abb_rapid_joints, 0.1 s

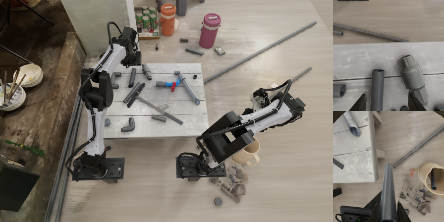R joints -64 81 68 -81 -27 -54, 163 -391 447, 39 23 -89, -12 -95 -30, 21. L joints -15 135 123 -53 0 -12, 545 93 378, 42 -9 -90, -6 -100 7, 50. Camera -178 -49 1177, 47 -3 -88, -3 -100 2
T_ROB_R: MoveAbsJ [-64.3,80.5,68.3,-80.7,-26.6,-54.2], vmax, fine, tool0;
T_ROB_R: g_MoveTo 21.4;
T_ROB_L: MoveAbsJ [-14.8,134.8,122.5,-52.6,-0.5,-11.9], vmax, fine, tool0;
T_ROB_L: g_MoveTo 50.1;

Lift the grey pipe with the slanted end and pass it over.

T_ROB_R: MoveAbsJ [-71.1,83.3,63.8,-76.8,-22.0,-51.8], vmax, fine, tool0;
T_ROB_R: g_MoveTo 6.8;
T_ROB_L: MoveAbsJ [-14.0,137.3,120.9,-50.8,-2.0,-7.1], vmax, fine, tool0;
T_ROB_L: g_MoveTo 49.4;
